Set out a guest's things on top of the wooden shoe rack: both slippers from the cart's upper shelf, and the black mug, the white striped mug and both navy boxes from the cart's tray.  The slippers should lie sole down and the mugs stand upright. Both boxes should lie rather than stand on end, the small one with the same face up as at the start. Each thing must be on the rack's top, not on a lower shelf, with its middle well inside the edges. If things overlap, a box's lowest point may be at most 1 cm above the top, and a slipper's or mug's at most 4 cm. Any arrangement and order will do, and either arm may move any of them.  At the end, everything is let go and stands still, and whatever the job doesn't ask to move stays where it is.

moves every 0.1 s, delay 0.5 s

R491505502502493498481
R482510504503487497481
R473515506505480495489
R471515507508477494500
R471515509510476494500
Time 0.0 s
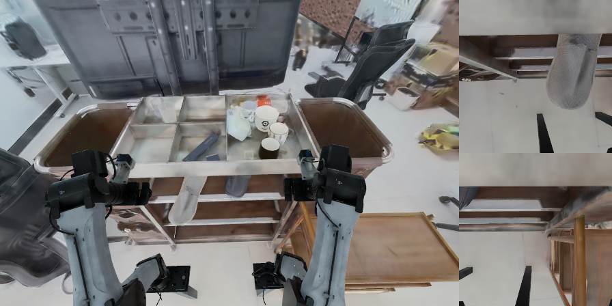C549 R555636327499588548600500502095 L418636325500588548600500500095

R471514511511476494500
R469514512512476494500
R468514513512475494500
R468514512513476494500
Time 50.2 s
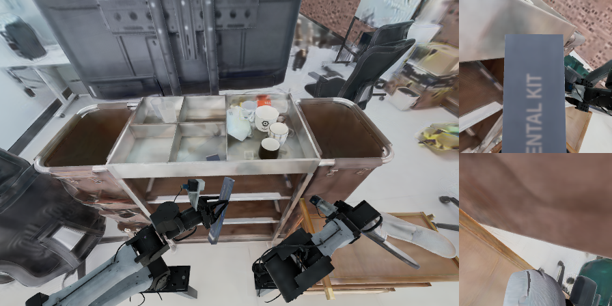C549 R610683331536567565548427549032 L492641322584510553549447431034

R533509496505499493490
R535508497506499492490
R542511494506500491490
R535507496505500492490
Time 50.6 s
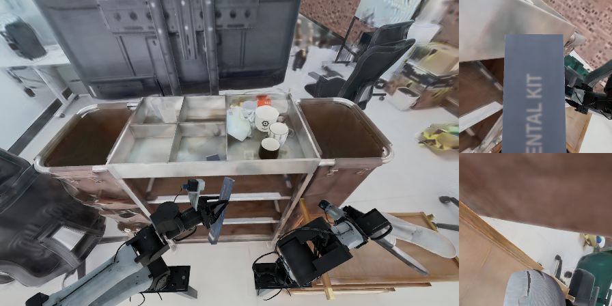C549 R620689328540564565548425545032 L492641322584510553549447431034

R535506496506499490490
R537507496506499489490
R541514493506500489490
R533511494505500491490
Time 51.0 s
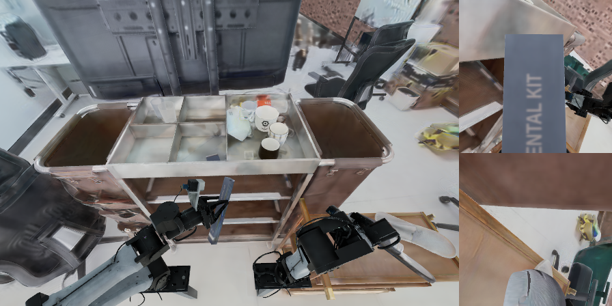C549 R629695325543561567547422542032 L492641322584510553549447431034

R533510496505499490490
R535510496506498488490
R540517495506498488490
R530516495505498490490
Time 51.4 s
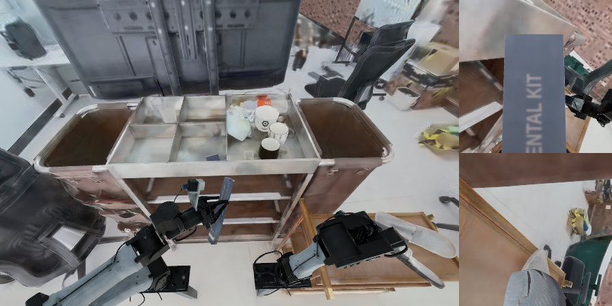C549 R640701322548556568543418537032 L492641322584510553549447431034

R526518497504498490490
R524520499504497489490
R525525499504497489490
R520525498504498491490
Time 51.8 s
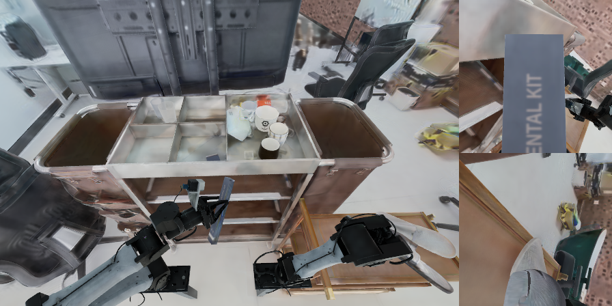C549 R650707320552549570537413533032 L492641322584510553549447431034

R513521498503498493490
R508515500502498493490
R505514501502498495490
R502515500502498496490
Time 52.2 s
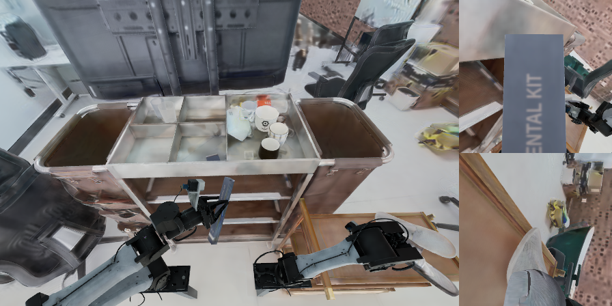C549 R658715319555543572530410531032 L492641322584510553549447431034

R501515500
R501514499
R501513499
R500514499
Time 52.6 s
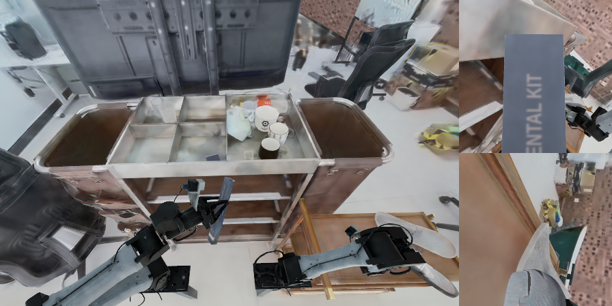C549 R662721318557538573525408529032 L492641322584510553549447431034

R499515499
R498514499
R498511499
R499508499
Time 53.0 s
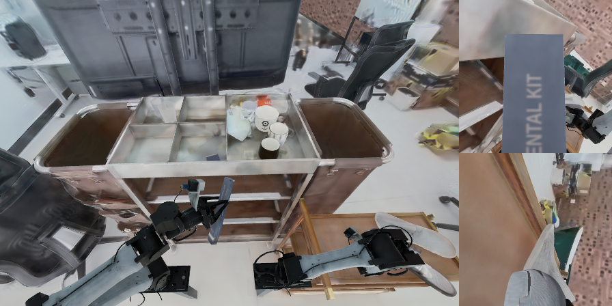C549 R662724319557537574523407529032 L492641322584510553549447431034

R499507499
R498507499
R497507499
R498505500
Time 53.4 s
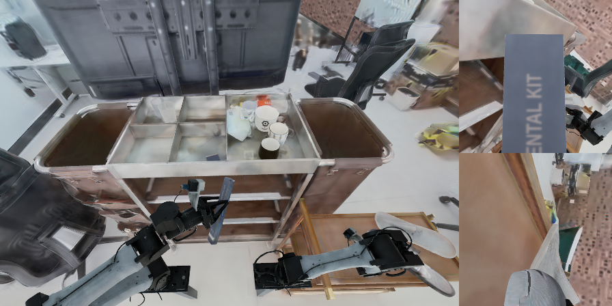C549 R662726319557537574523407529032 L492641322584510553549447431034

R499502501
hold
hold
hold
